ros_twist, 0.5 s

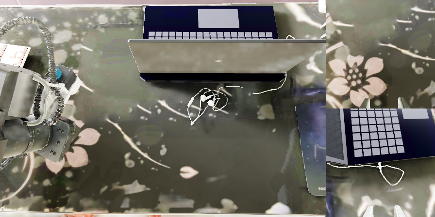R 478 -368 114, 22 58 -79, 97 -16 16, 23. L 222 183 152, 46 -23 -86, -44 -90 0, 31. Camera -13 -15 691, 45 3 -89, 1 -100 -3

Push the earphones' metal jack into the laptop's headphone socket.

finished: true
